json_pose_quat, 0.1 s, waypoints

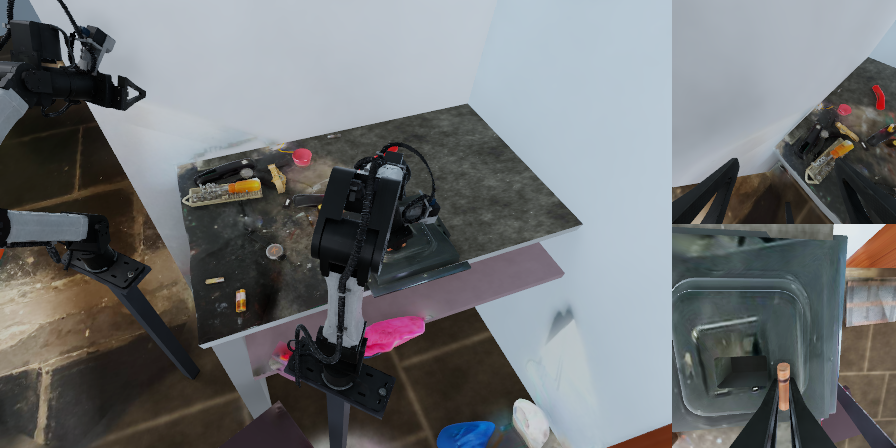R 314 -311 58, 17 -23 -96, -72 -69 4, 11. L 277 350 313, 84 -2 -54, -1 -100 2, 94. Camera -246 -417 806, 58 27 -77, 42 -91 0
{"right": {"position": [0.314, -0.311, 0.058], "rotation": [0.073, 0.912, -0.385, 0.123], "gripper": 0.011}, "left": {"position": [0.277, 0.350, 0.313], "rotation": [0.012, 0.878, 0.000, 0.478], "gripper": 0.094}}

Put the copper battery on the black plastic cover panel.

{"right": {"position": [0.318, -0.311, 0.063], "rotation": [0.066, 0.904, -0.400, 0.139], "gripper": 0.004}}
